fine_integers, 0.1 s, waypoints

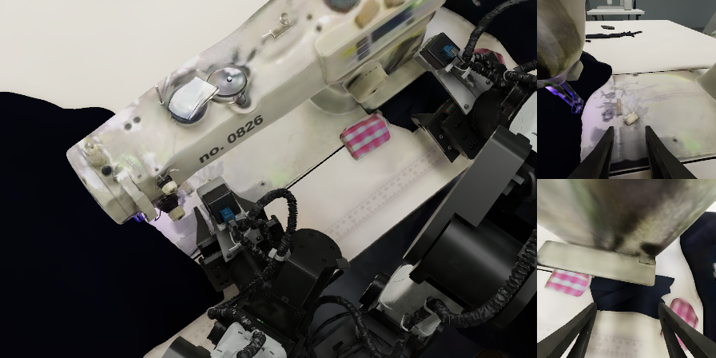R 179 -402 37, 65 5 -76, 17 -98 8, 77. L 240 -95 32, 90 -12 -41, -12 -99 1, 40. Camera 29 -13 1005, 20 -15 -97, -61 -79 0
17927,-40198,3690,29155,2915,10926,7696,24049,-9536,3246,25725,-1474,16604,4025

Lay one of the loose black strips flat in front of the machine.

18624,-39784,3504,29355,4890,11690,8032,21679,-9118,4261,25355,-3712,15639,3530
